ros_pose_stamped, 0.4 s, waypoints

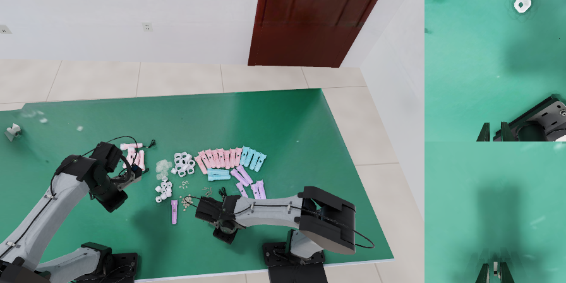R 86 -94 17, 0 0 -100, 86 -51 0, 12. L 171 255 145, -1 0 -100, -71 -70 1, 12. Camera -85 -31 900, 52 -3 -85, -7 -100 0
right_pose: {position: {x: 0.0865, y: -0.0939, z: 0.0169}, orientation: {x: -0.869, y: -0.495, z: -0.003, w: 0.001}}
right_gripper: {position: 0.0122}
left_pose: {position: {x: 0.1708, y: 0.2555, z: 0.1455}, orientation: {x: 0.923, y: -0.384, z: -0.005, w: 0.001}}
left_gripper: {position: 0.0117}

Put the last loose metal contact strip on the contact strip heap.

right_pose: {position: {x: 0.0865, y: -0.0950, z: 0.0121}, orientation: {x: -0.871, y: -0.491, z: 0.006, w: -0.008}}
right_gripper: {position: 0.0132}
left_pose: {position: {x: 0.1711, y: 0.2552, z: 0.1455}, orientation: {x: 0.923, y: -0.384, z: -0.004, w: 0.002}}
